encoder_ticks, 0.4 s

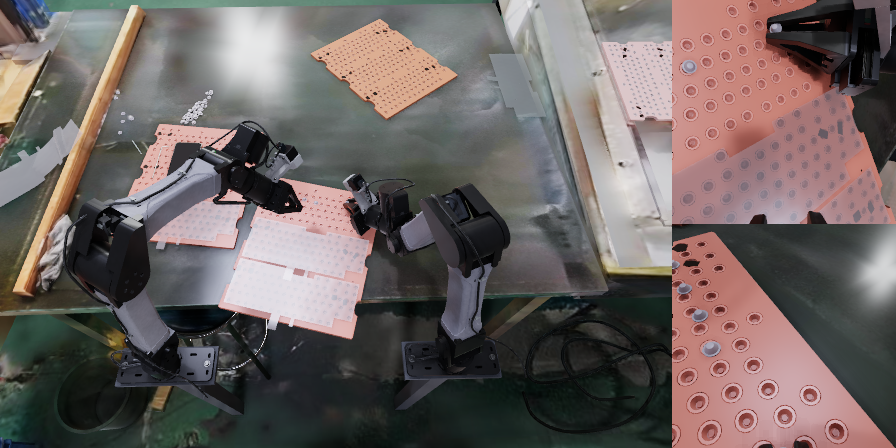R joints 21 110 37 43 -19 -13, 392 -99 32, 65 60 -47, 68 -73 2, 11. L joints -29 100 78 -41 31 -4, 320 33 141, 8 -63 -78, -56 -67 49, 20. Camera -194 -45 932, 51 -2 -86, -2 -100 1
2283,3300,2472,2540,1830,1900,11,1713,3187,2940,1577,2403,2001,20

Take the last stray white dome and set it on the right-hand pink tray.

2279,3310,2472,2519,1830,1906,8,1719,3161,2952,1574,2417,2008,20
